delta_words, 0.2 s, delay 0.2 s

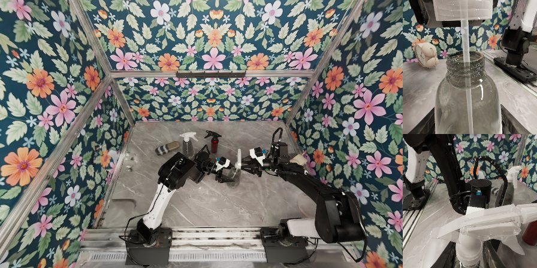R 186 697 385, -98 18 10, 10 4 99, 30. L 169 801 384, 95 1 -31, -31 -1 -95, 65. Camera 903, 0 77 64, 100 0 0

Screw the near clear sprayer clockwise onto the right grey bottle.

R left 2 down 5 away 1 tipaway 1 ccw 1 close 10 L right 0 close 10
